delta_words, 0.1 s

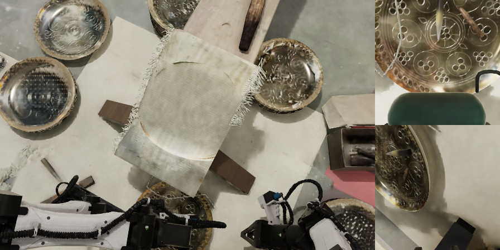R 165 904 -104, -61 79 -6, 78 59 -22, 22. L -85 856 -66, 3 100 -1, 8 -1 -100, 65. Camera 1039, 0 98 22, 100 0 0

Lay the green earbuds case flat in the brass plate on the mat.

R right 0 open 1 L right 3 down 35 near 11 tipaway 1 cw 8 close 41
